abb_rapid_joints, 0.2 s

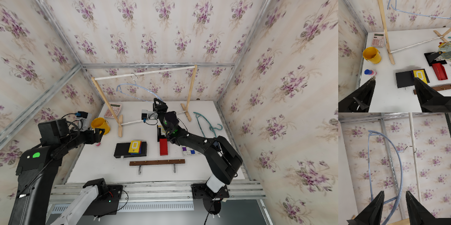R joints 42 99 60 49 14 -83, 414 13 328, 87 45 18, -9 -22 97, 44. L joints 10 49 65 -58 12 10, 245 315 292, 76 -6 -64, -8 -100 0, 79. Camera -56 -60 791, 64 -2 -77, -2 -100 1
T_ROB_R: MoveAbsJ [41.8,98.6,60.2,49.1,14.1,-83.4], vmax, fine, tool0;
T_ROB_R: g_MoveTo 44.3;
T_ROB_L: MoveAbsJ [10.0,48.8,65.3,-57.7,11.7,9.9], vmax, fine, tool0;
T_ROB_L: g_MoveTo 79.1;

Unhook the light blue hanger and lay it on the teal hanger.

T_ROB_R: MoveAbsJ [41.7,98.3,61.0,49.0,14.0,-83.3], vmax, fine, tool0;
T_ROB_R: g_MoveTo 45.5;
T_ROB_L: g_MoveTo 79.6;
